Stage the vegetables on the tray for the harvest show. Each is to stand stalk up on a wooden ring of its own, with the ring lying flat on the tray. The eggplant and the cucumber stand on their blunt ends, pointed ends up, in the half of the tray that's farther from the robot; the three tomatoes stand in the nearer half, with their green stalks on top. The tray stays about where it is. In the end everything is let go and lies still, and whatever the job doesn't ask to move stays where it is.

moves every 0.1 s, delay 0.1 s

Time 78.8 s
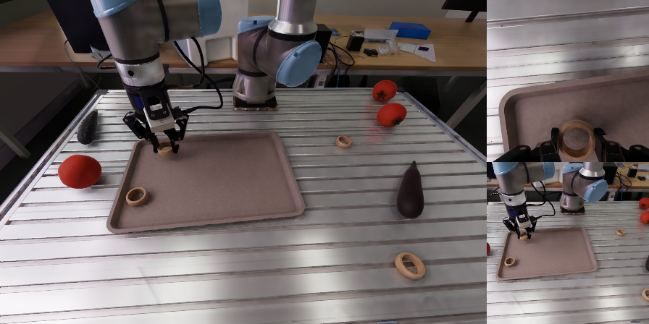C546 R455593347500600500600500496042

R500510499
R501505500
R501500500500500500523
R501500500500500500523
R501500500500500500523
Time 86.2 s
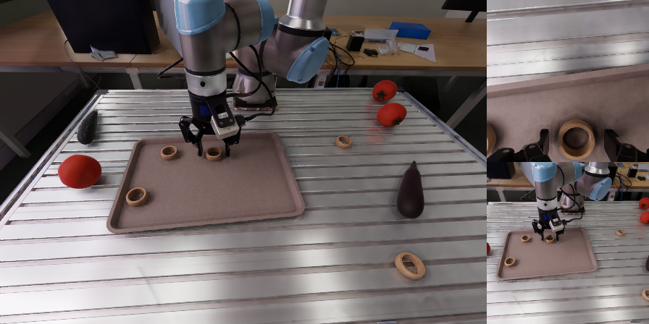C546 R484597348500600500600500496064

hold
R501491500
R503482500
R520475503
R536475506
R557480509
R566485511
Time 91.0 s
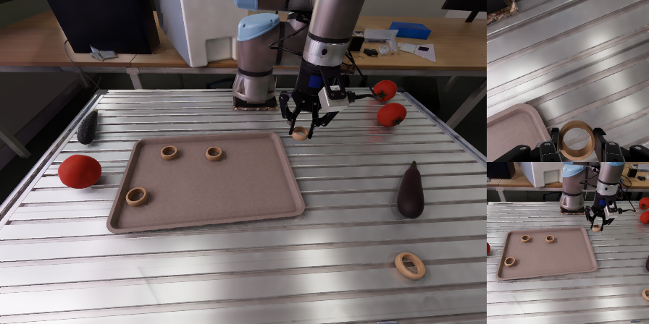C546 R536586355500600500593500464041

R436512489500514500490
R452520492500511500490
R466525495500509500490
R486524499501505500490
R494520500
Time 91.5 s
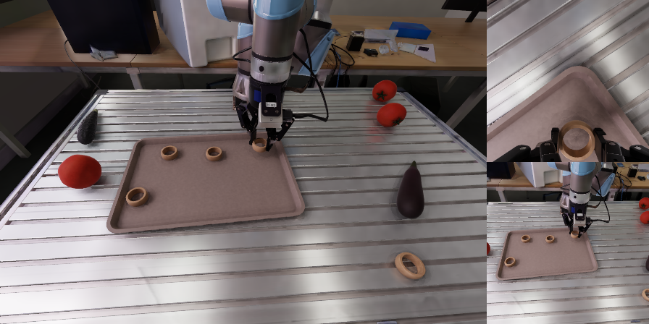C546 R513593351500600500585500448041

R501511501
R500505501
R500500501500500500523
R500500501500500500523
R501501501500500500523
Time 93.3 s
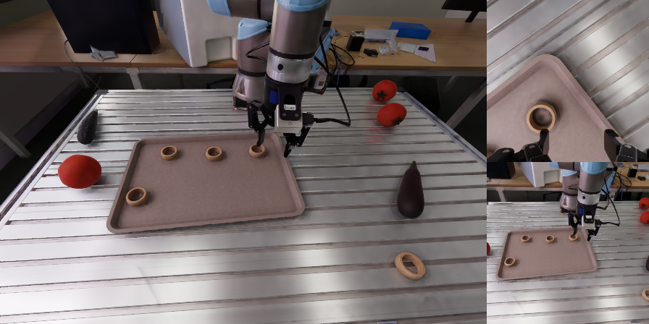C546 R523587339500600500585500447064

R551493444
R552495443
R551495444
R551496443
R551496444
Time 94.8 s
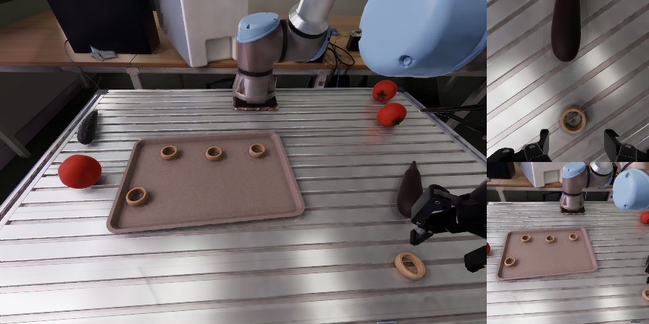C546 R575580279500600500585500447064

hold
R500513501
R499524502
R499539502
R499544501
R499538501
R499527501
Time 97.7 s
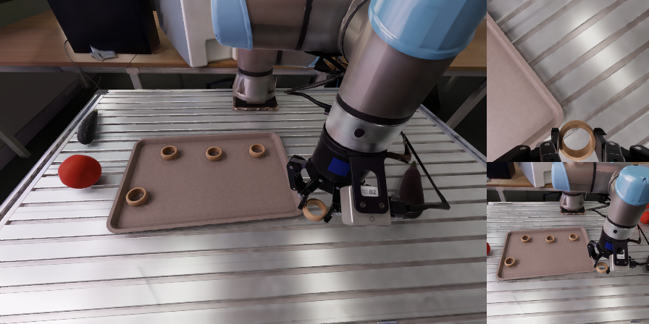C546 R532586301500600501585500447042

R434506533
R436511531
R451519524
R464524517
R484523508
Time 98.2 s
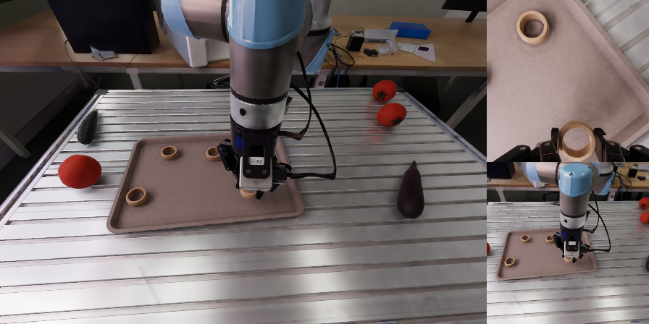C546 R504591315500600500584500446042

R493520504
R500511500
R500505500
R500500500500500500523
R500500500500500500523
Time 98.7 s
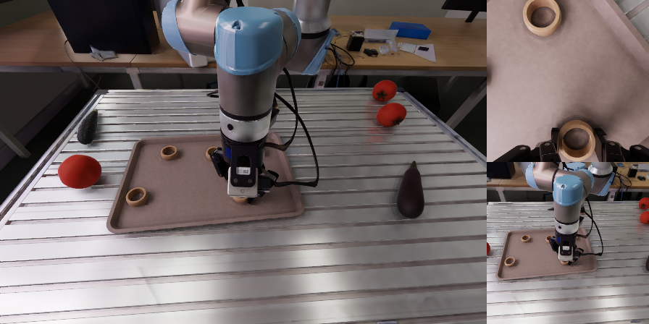C546 R502597316500600500584500446042

R500500500500500500523
R500500500500500500514
hold
hold
hold
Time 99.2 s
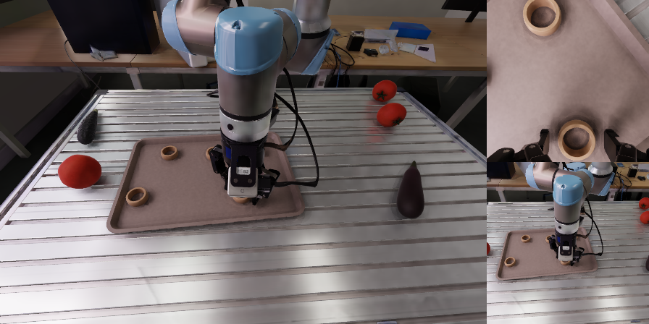C546 R502597316500600500584500446064

R501491501502497499500
R503482501504495498500
R518474508507491496500
R533475516509489495500
R551479526510488495524
R559483529511488495524
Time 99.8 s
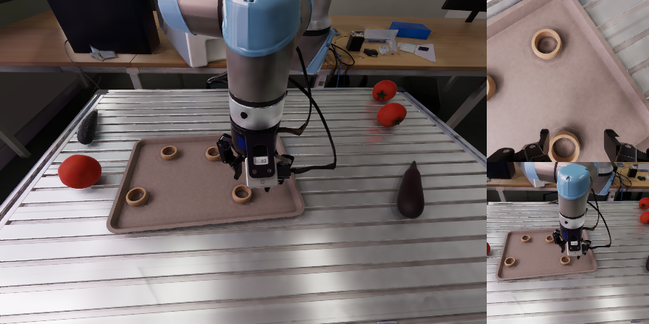C546 R509589321505599511590500457065

R565488532510489496522
R565491532510489496508
R565493533509490497500
R566494533510490497500
R566494532510490498500
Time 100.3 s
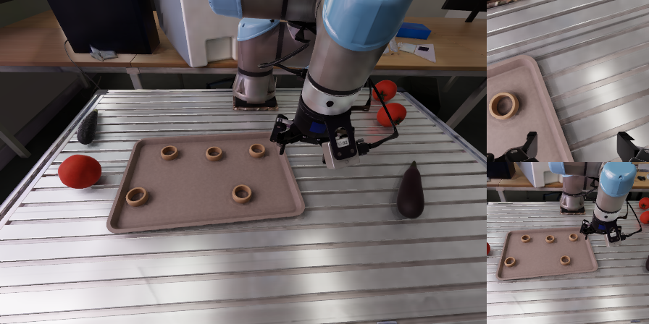C546 R539585335508596528596500473087

R566494533510489498500
R565495533510489498500
R565494533510490498500
R565495533511490499500
R566494533511490500500
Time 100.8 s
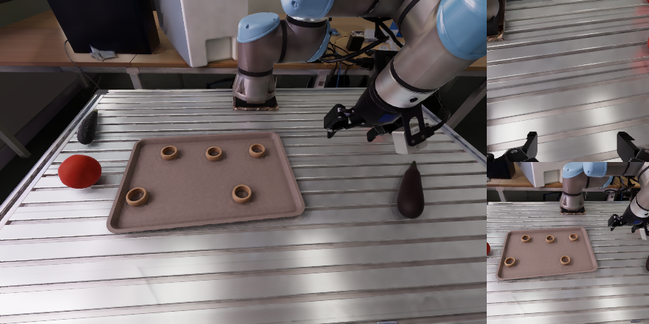C546 R569582350505590544599500490087

R566495533510490500500
R565495533510490500500
R565495534510490500500
R565495533511489501500
R560495531510491501500
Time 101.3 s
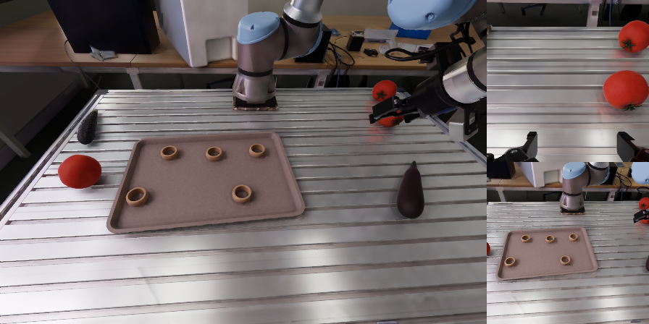C546 R599579364497581558600500506087

R554496528509491501500
R539497520506494501500
R528498514504495501500
R513499506
R506500503
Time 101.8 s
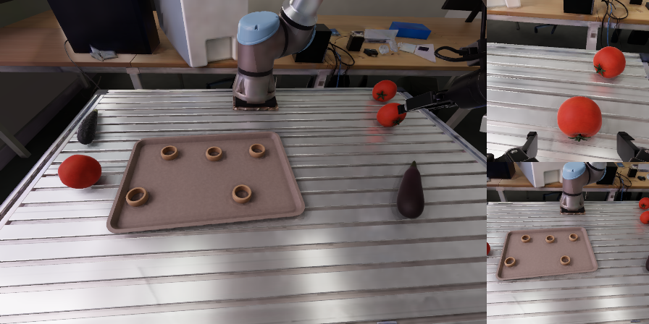C546 R618578374488575566598500517087

hold
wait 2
R499506507500502500500
R499513513
R497524524500504500500
R497530529500504500500
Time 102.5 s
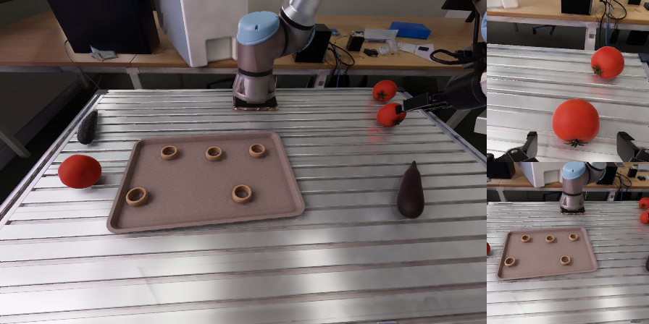C546 R619581377489574566599500516087

R495532531500504500500
R496528527
R497521519
R498516514
R499507507
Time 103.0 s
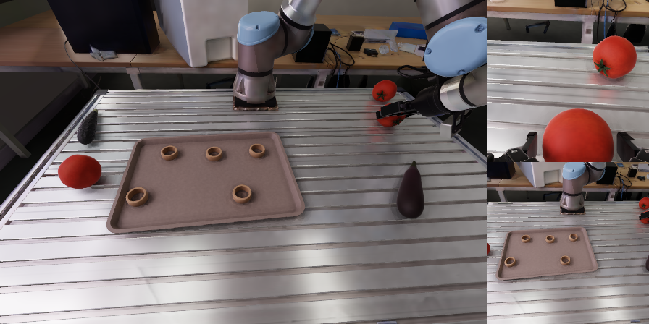C546 R617593389492574566599500512087

R499503504
hold
hold
R500500501500500500460
R500500501500500500460
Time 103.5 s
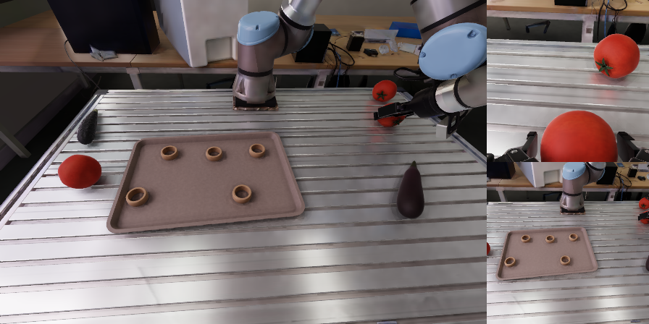C546 R617594390492574566599500512086

R500500500500500500460
R500500500500500500460
R500492499495504500460
R499484499490508499460
R484476492481516499490
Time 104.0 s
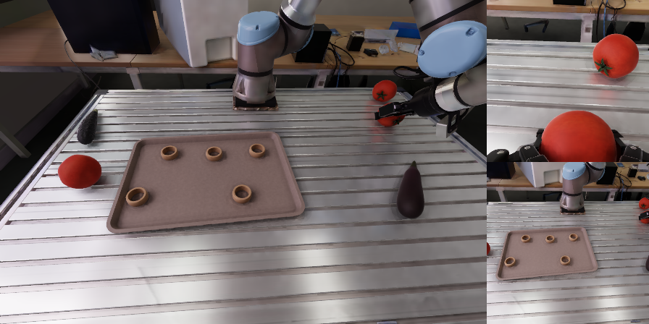C546 R617593390494576564600500509071

R470475487475520500490
R453478479472523502490
R447483477473522503490
R439488474476521504490
R438490475477520506490
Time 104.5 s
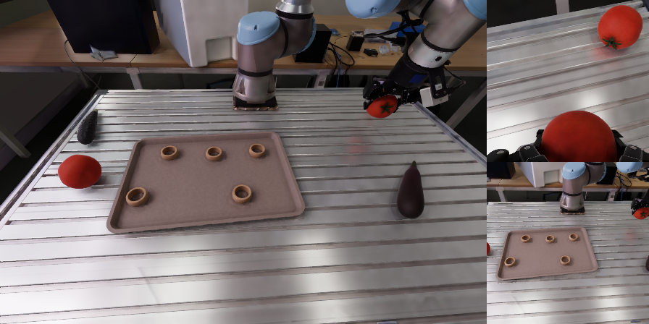C546 R600584383507595531598500478071

R437492474478519508490
R436493474478519509490
R435493474479519510490
R435493475479519510490
R436493475480519512490
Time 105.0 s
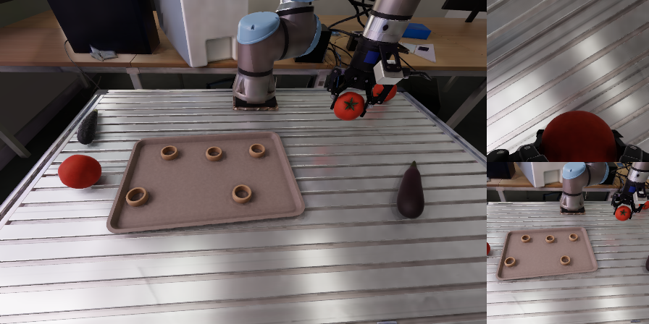C546 R571580372497600495586500449071

R435493475481519513490
R435492475482519515490
R434492476483519516490
R435493476484519517490
R434494476485520518490
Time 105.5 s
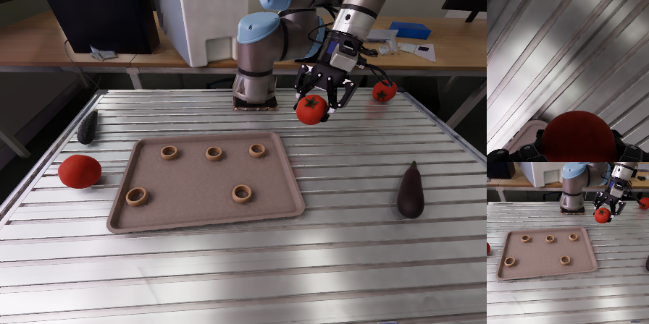C546 R541577361469591472567500426071

R435496477486520519490
R436498478487521521490
R445505481489520521490
R454511484490519520490
R474517492493513515490
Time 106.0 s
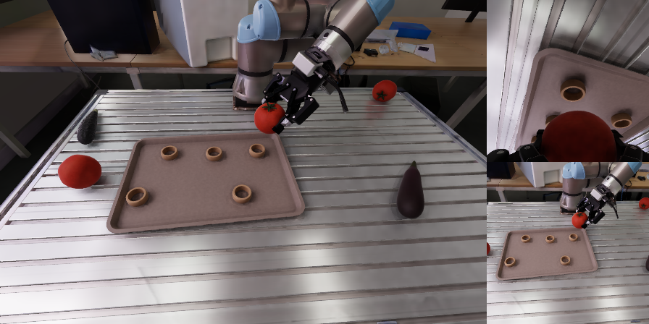C546 R513577351434569470541500409071

R487518497496509511490
R499511499498504505490
R499504498499502502490
hold
hold
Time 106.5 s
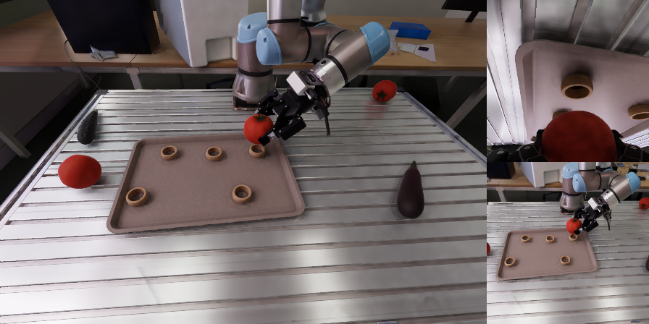C546 R508582350423559475531500405071

hold
hold
R501509499
R501518499
R501521500
R500518501
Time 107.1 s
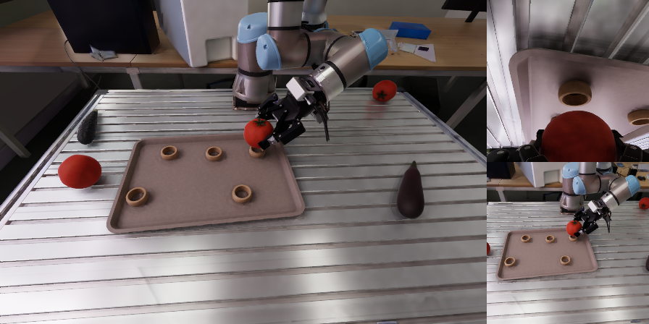C546 R508586350423559475531499405071

R500509501
R500504501
R500500501500500500517
R500501501500500500517
R500501500500500500517
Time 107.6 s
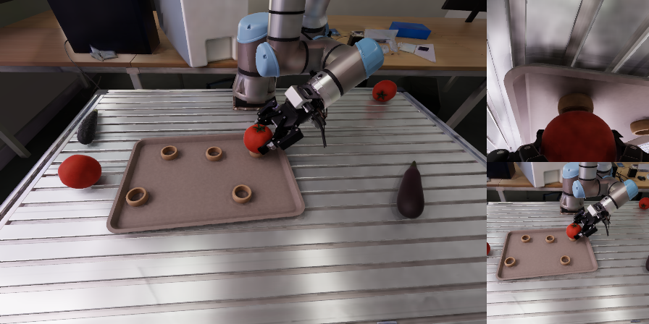C546 R508589350423559475531499405074

R500500500500500500510
hold
hold
R509492503
R519484506
R539476514501498494500
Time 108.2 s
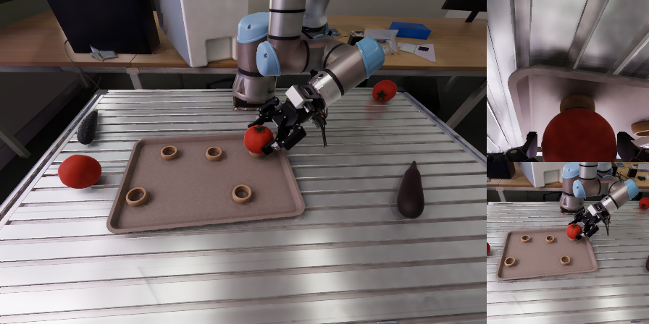C546 R510588351423559475531500405088

R551476522504496489500
R561481529506493481500
R561487531508492478500
R561494532510491475500
R560496533512490475500
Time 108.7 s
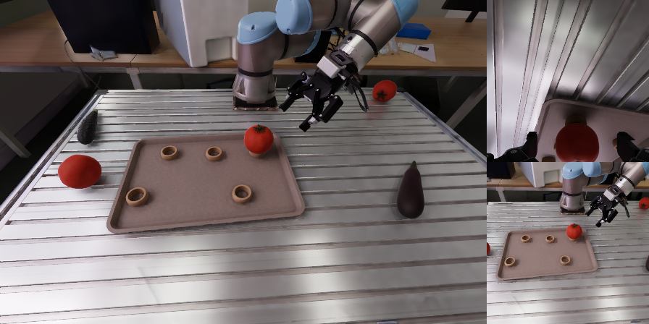C546 R534580362441577475538500408088

R559500533513490474500
R559500534514490474500
R559501534515490474500
R559500534516489475500
R559500534517489475500
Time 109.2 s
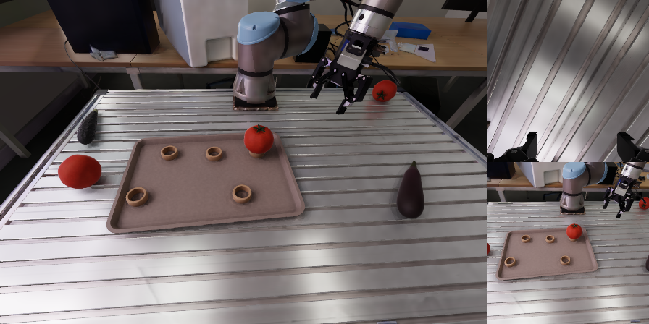C546 R561580377481597488553500415088

R559499534518490476500
R558499534518490477500
R558500534519490477500
R558500535520490478500
R558499535521490478500
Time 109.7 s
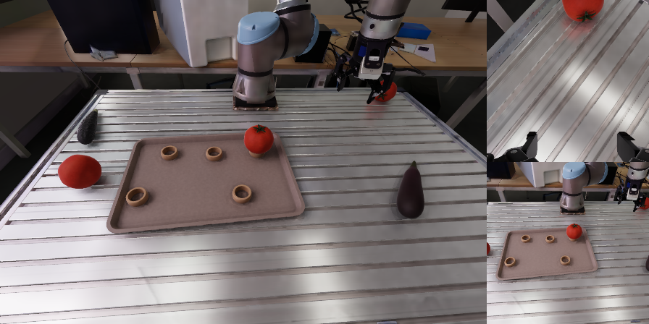C546 R588580393519597517566500425088

R558499535521490479500
R558499535522489479500
R554499532521490482500
R549499529519491484500
R535499521514494489500
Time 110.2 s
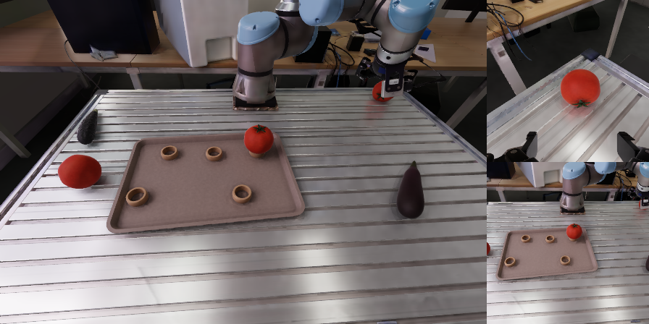C546 R614579408542575551577500436088

R525499515510495492500
R512499507505498496500
R505500503502499498500
hold
hold
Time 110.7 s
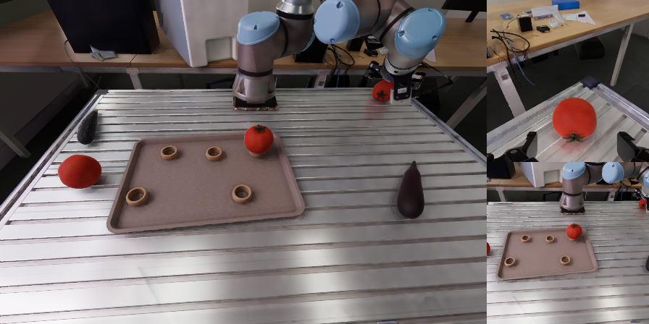C546 R623579413546564562580500440088

hold
R504506505
R508511511
R516521523501501500500
R521527529
R521529530
